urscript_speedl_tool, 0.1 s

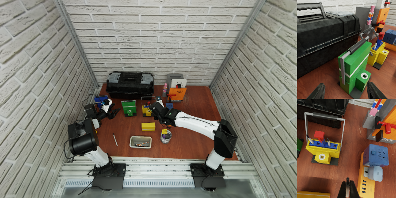R 83 712 460, -3 67 74, 98 -12 16, 5. L -237 739 505, 68 21 70, 72 0 -70, 59. Camera 885, 1 78 62, 100 -1 0

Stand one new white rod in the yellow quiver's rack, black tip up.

speedl(in_tool([0.061, -0.128, 0.038, -0.01, 0.45, 0.07]), a=5) # right
rq_move(255) # right
speedl(in_tool([0.010, -0.001, -0.002, -0.01, 0.04, 0.04]), a=5) # left
rq_move(86) # left
